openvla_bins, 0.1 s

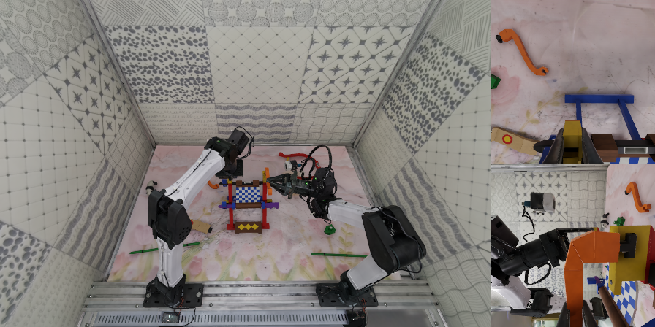R 93 67 792, -97 -19 16, 0 63 77, 12. L -64 44 855, -2 33 94, 100 -2 2, 16. Camera 881, 0 -64 -77

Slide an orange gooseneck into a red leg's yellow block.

128 128 128 128 128 128 0 128 128 128 128 128 128 0
